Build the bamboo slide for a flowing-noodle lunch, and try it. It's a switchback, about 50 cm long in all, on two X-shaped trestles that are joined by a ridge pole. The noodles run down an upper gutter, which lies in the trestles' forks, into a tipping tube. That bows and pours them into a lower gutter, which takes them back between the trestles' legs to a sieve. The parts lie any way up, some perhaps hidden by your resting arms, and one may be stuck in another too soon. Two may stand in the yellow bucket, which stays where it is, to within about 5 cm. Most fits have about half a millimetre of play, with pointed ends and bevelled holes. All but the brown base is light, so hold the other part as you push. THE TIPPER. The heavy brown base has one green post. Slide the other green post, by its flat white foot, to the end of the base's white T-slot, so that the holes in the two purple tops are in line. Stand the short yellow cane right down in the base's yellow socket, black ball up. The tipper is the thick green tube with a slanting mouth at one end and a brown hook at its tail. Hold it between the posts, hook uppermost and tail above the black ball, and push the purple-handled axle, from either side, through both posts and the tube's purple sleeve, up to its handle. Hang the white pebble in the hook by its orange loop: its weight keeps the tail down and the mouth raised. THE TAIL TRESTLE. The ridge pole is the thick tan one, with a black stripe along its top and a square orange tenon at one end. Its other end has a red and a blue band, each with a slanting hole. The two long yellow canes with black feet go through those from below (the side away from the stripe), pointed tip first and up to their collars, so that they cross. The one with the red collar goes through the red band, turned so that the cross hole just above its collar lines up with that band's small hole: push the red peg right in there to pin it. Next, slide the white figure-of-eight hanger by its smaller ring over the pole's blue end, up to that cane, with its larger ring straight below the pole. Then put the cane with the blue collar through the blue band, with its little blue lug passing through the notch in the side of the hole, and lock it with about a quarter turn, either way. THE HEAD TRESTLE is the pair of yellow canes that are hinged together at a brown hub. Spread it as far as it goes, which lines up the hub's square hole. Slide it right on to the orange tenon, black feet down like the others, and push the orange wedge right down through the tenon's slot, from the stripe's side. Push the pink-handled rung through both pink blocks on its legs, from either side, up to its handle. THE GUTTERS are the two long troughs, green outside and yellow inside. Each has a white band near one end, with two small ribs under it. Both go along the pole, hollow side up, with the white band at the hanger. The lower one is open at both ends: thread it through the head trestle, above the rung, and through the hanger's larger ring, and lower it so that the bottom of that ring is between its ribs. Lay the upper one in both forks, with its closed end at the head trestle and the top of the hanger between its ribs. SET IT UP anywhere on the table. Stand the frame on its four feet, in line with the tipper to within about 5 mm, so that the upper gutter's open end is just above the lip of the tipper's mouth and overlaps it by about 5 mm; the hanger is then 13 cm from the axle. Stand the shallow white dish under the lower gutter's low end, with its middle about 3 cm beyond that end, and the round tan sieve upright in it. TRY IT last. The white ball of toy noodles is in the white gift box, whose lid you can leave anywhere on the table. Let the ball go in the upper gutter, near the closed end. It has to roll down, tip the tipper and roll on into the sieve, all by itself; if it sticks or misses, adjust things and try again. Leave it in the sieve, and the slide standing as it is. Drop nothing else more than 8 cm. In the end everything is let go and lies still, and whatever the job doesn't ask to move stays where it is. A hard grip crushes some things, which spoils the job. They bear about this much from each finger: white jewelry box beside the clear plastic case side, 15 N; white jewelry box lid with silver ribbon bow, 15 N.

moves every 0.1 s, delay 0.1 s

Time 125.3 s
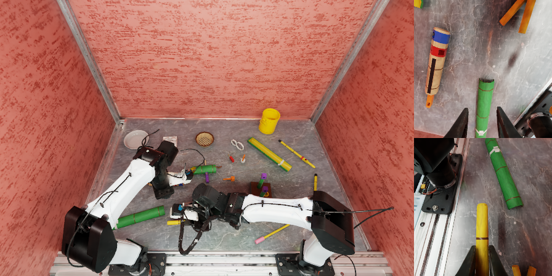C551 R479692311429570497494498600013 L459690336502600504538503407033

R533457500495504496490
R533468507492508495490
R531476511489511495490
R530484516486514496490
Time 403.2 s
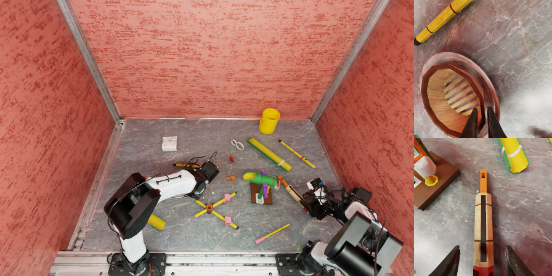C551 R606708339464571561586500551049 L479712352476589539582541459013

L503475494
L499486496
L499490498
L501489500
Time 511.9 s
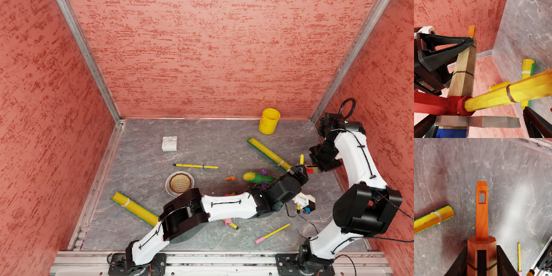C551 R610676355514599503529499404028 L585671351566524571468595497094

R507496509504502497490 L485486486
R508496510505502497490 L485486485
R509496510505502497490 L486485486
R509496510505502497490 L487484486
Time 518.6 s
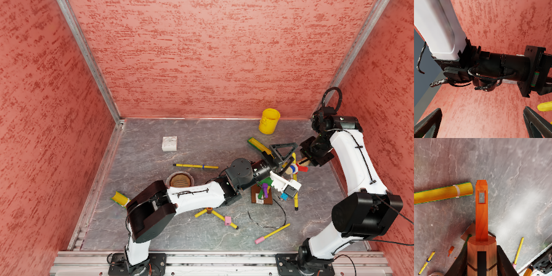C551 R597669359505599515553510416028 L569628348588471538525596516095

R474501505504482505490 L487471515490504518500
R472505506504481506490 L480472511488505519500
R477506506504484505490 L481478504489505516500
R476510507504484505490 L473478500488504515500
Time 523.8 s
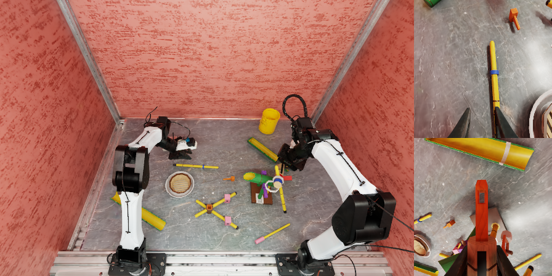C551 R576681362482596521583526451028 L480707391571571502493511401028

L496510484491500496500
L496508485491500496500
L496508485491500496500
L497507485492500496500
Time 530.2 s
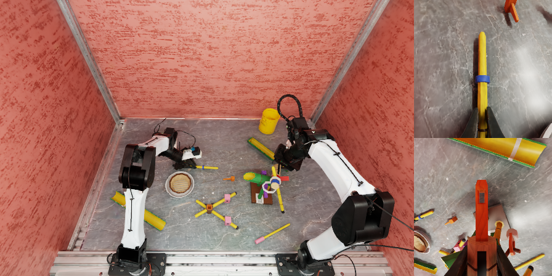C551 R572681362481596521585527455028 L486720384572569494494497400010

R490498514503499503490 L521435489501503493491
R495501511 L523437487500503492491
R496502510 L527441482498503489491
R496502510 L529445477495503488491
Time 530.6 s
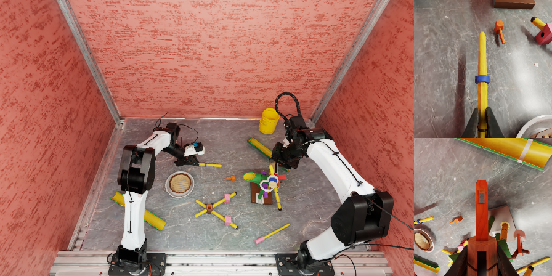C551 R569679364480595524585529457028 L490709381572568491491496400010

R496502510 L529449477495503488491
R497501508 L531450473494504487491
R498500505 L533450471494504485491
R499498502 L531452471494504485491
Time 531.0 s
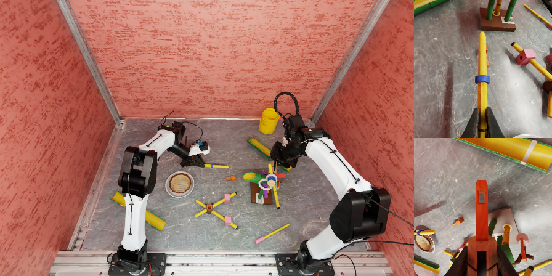C551 R569680366479595524585530457028 L498701374576563483487489401010

L531452467492504485491
L530454465490504485491
L527456465490504486491
L527457463490504486491
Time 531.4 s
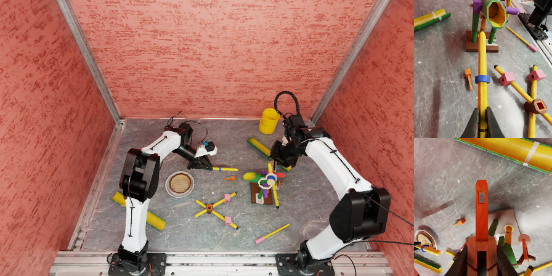C551 R568680366478594524585531457028 L507694366580554474481482403010

L525458463489504486491
L523459466490504486491
L520468471492503487491
L516477475493502488491
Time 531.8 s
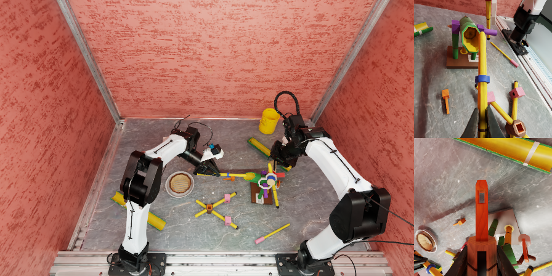C551 R568680366478594524585531457028 L515689354582544464475472407010

L513482480495502489491
L513482486497502489491
L512481489499502489491
L510481491499501490491
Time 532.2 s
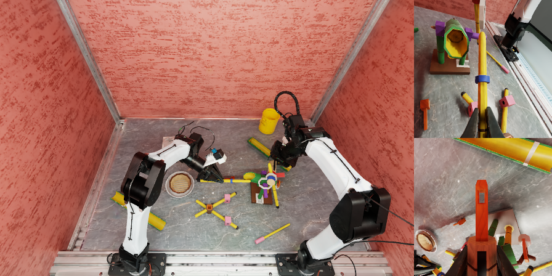C551 R568680366478594524585531457028 L517691349583539460473466410010

L510480492500501491491
L511477494501501492491
L512475494501501492490
L512474494501501492490
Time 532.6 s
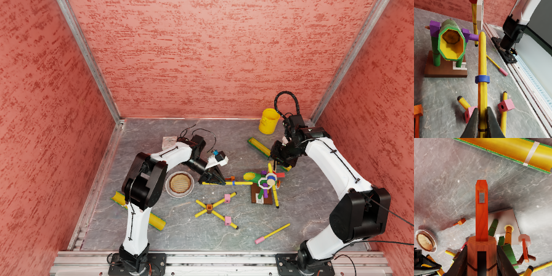C551 R568680366478594524585531457028 L520692347583537459472464411010

L510474495501500492490
L507474496502500492490
L504475497502500493490
L504475497503501493490
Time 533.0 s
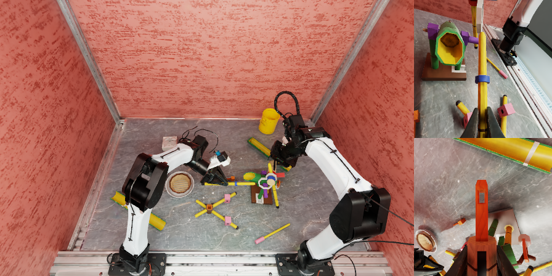C551 R568680366478594524585531457028 L521691347584536459472464411010

L503476497502501493490
L503476497502501493490
L503478497502501493490
L503485498502501495490
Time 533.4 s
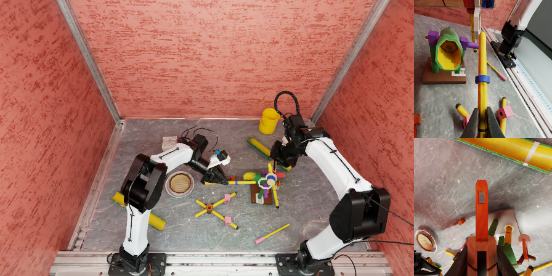C551 R568680366478594524585531457028 L522688346585534459471465411010

L502493499
hold
hold
L500502502
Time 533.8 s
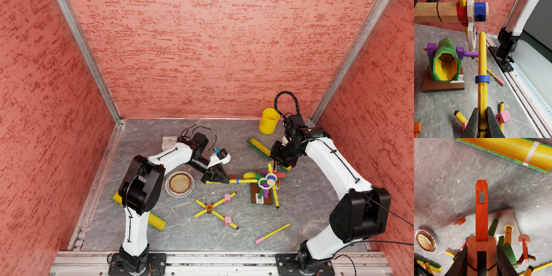C551 R568680366478594524585531457028 L523685346586532459469468411010

L500502502
L500502501
L500502501
L500502501
L500502501
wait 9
L505499500
L510498499
L510498499
L511497498
L509497499
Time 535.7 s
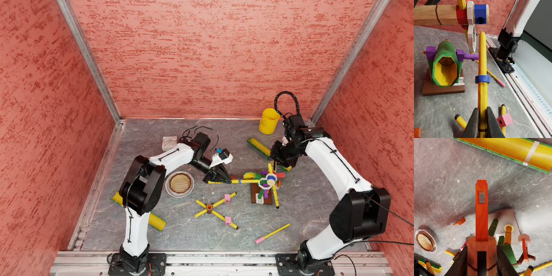C551 R568680366478594524585531457028 L525684345586531459468468411010

L509496500
L508496500
L507496500
L507496500
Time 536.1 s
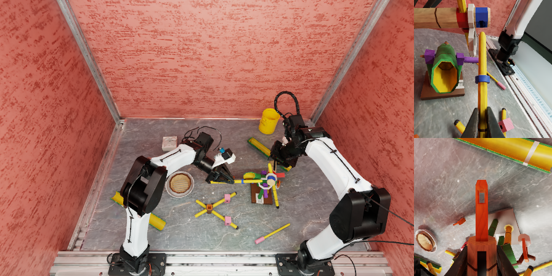C551 R568680366478594524585531457028 L528684345586531458468467411010

L506496500
L506495500
L504495500
L503496500
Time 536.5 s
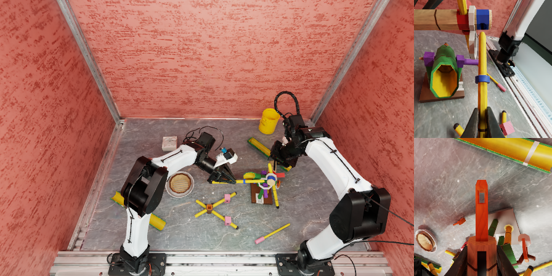C551 R568680366478594524585531457028 L529684345585531458469467411010

L502496500
L501496500
L501496500
L501496500
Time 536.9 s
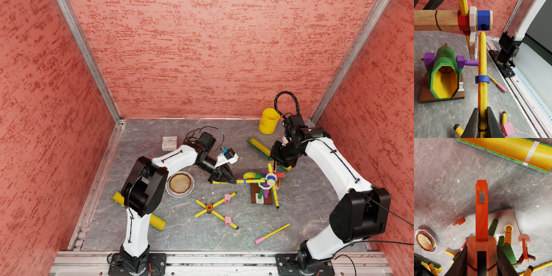C551 R568680366478594524585531457028 L529684345586531459469467411010

L501496500
L501495500
L500495500
L500495500
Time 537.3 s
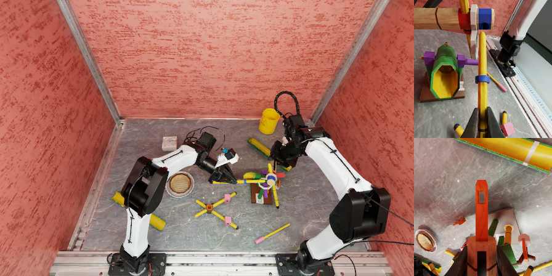C551 R568680366478594524585531457028 L530684345585532459470466411010

L500496500
L500498500
hold
hold
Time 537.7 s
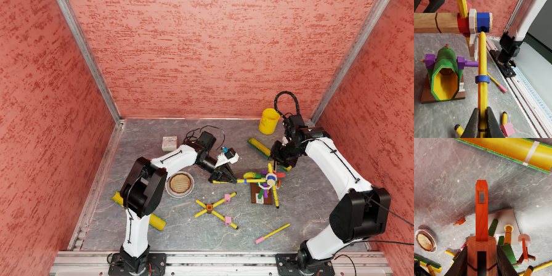C551 R568680366478594524585531457028 L530683345586532459470468410010

hold
L501499499
L503498498
L503498498
L502498499
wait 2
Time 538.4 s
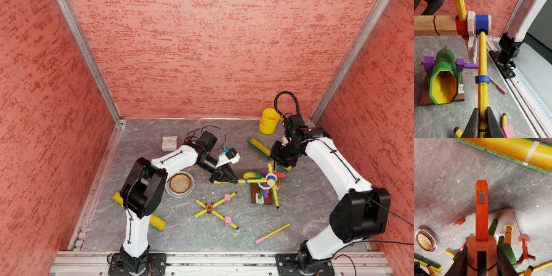C551 R568680366478594524585531457028 L530682345586532459469468411010

L501499500
L502499500
L503498500
L504498499
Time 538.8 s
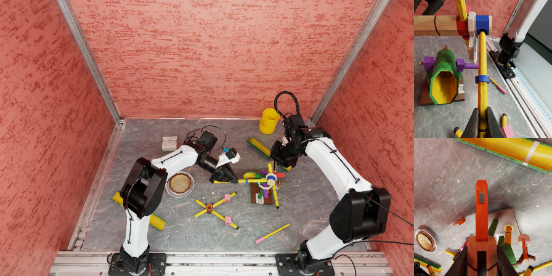C551 R568680366478594524585531457028 L531682345586532459469467411010

L503498499
L502498500
hold
hold
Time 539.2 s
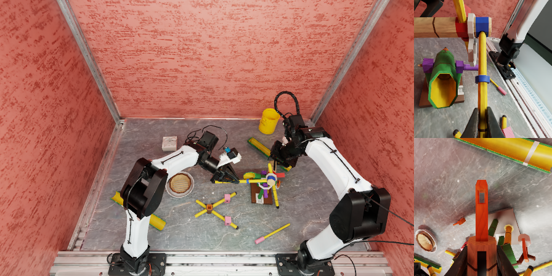C551 R568680366478594524585531457028 L532682344585532459469467411010

hold
L503498500
L505497499
L507496499
L508495499
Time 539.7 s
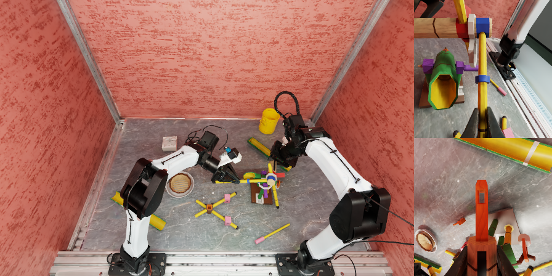C551 R568680366478595524585531457028 L532681344585532459470467411010

L508495499
L507496499
L508496499
L508495499
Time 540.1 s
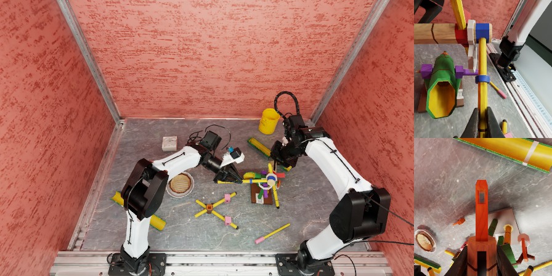C551 R569680366478595524585531457028 L535680344585532459470467411010

L508495499
L508495499
L508495499
L508496499
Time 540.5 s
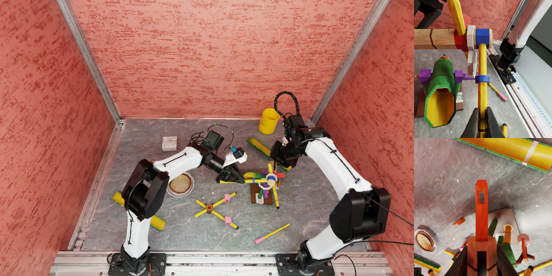C551 R569680366478595524585530457028 L537679343585532459470467411010

L508495499
L509495499501500500490
L508496499
L508496499
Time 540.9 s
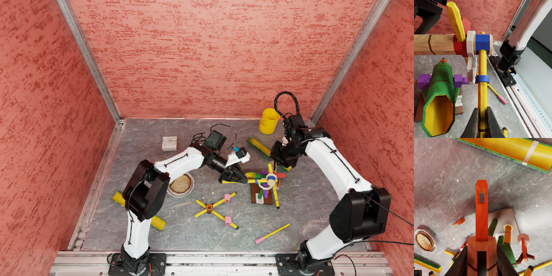C551 R569680366478595524585530457028 L539678343585532459470467411010

L508496499
L508496499
L509496499
L509496499
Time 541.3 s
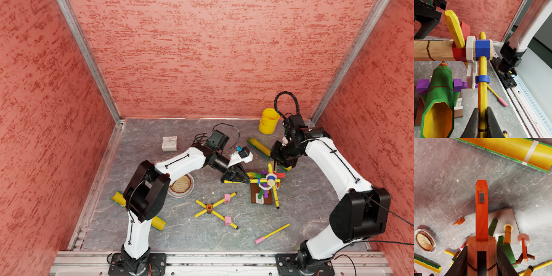C551 R568680366478595524585531457028 L541677342585533460470467410010

L509496499
L509496499501501500490
L510496499
L509497499
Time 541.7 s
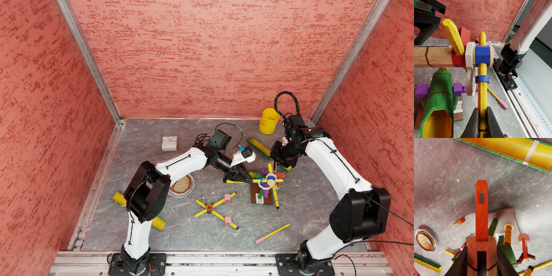C551 R568680366477594524585531457028 L544675342585535460471468410010

L509498499
L510498499
L510498499
L508500500
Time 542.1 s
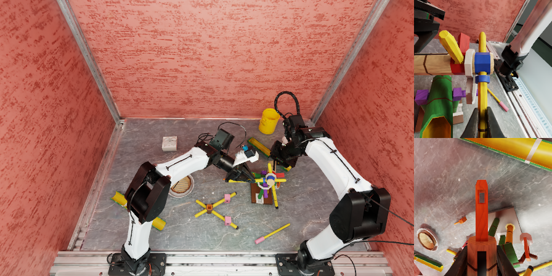C551 R568680366476594524584532457028 L545674341585536461472468409010

L506501500
L505501500
L505501500
L505501500
L505501500500502498490
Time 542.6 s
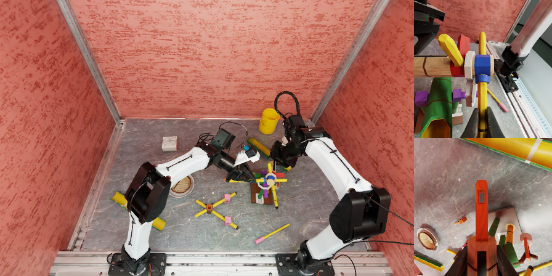C551 R568680366477594524584532457028 L546674341585536461472468410010

L505501500
L504500500
L502500499
hold
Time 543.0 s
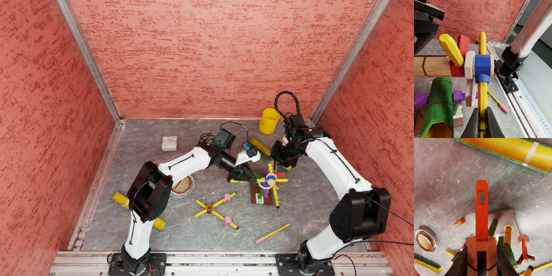C551 R569680366478594524585531457028 L547675342585535460471467410010

R498500499
R498500499
R498500499
R498501499
R498500499
R498501499
hold
L501499500507497497490
L501499500513494495490
L500499500519491494490
R497500500 L498497501522488496490
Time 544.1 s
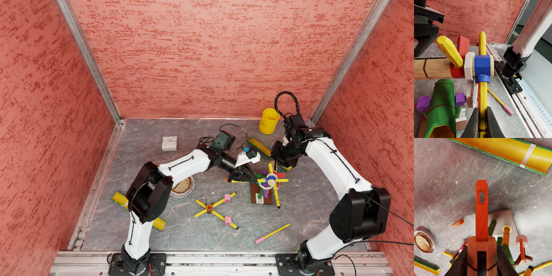C551 R569680366479595524585530457028 L547675342587533463471475408010

R498499501 L499497501523487496490
L499497502524487496490
L499497502525487496490
R499499502 L499497503525487496490
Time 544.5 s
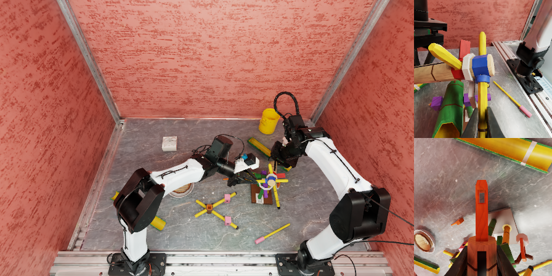C551 R569680365479595524585529457028 L547675342591535480480496402010

R499499502 L499497503526487496490
R499499502 L499497503526487495490
R499499502 L499497504526487495490
R499499502 L499497504526487495490
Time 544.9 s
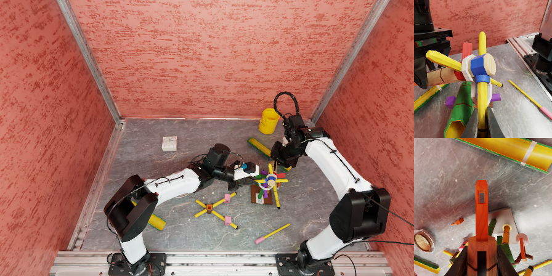C551 R569680365479595523585529457028 L547675342594533500492521403010

R499499502 L498496504527487496490
R498499502 L498496504527487496490
R497499502 L497496504527486496490
R497499502 L497496503527486495490
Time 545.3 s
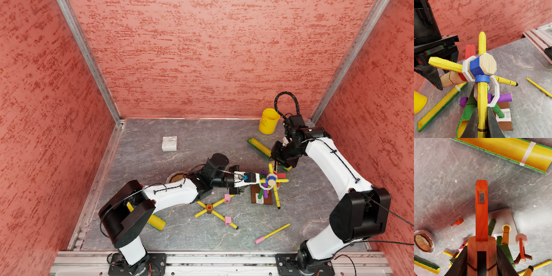C551 R569680366479595524585529457028 L547675343595528515502541409010

R497499501 L497497503527486495490
R497499502 L496496503526486495491
R497499501 L496496503526487496490
R497499502 L496496504526487496490
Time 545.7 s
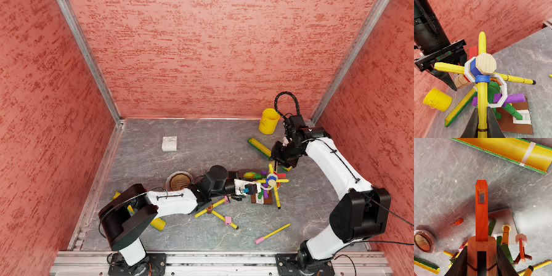C551 R569680365479595523585530457028 L547674343593517533516563424010

R498499502 L497497504526487495490
R499500502 L497497504526487495490
L497497503526487494490
L497496502526487495490
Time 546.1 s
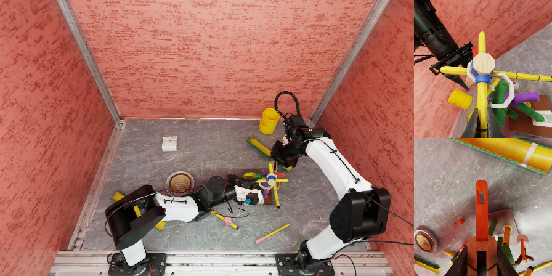C551 R569680366478595525585531457028 L547673344589504545526578443010

L497496501520490496490
R498500499 L496496501513494498490
R497500498 L496496500507496499490
R497500498 L496497500504498499490
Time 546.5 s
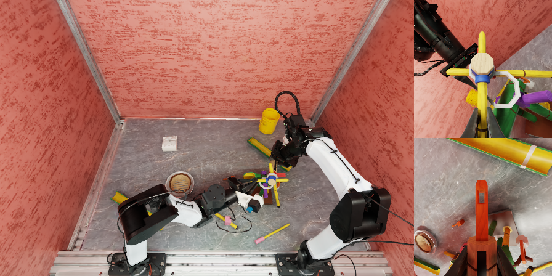C551 R569680366479594525585530458028 L547673344586495550530584456010

R498501498 L497497500503498499490
R498501498 L497498500502498499490
R498501498 L497498500502498499490
R498501498 L497498500
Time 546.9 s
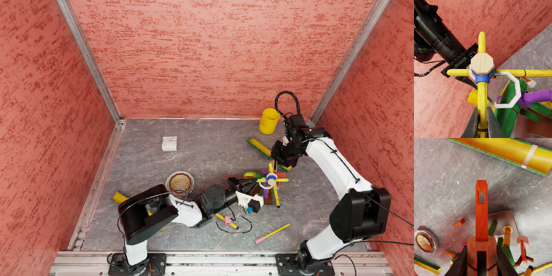C551 R569680366478594525585531458028 L547673344586495550530585457010

R498501498 L496498501502498499522
R498501498 L495498503502498499522
R499501498 L488500498501498499518
R504502496 L479507501499495502500
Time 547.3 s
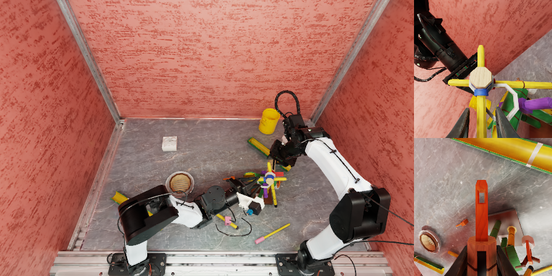C551 R567679367476594526584533457028 L548670341588490547532585459031

R506503496498499497490 L473512501498494503500
R506503496498499497490 L475511503498493503500
R505502496498499497490 L477508504499493503500
R505502496498499497490 L478508506498493503500
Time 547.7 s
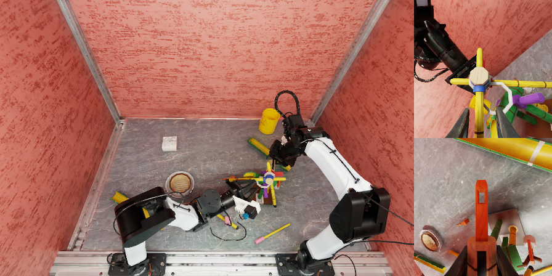C551 R567679367476594525584533456028 L545671339588489546532585459031

R504502497 L478510506498493504500
R502501499 L478510506498493503500
L479511507498493504500
L478512507497493504500
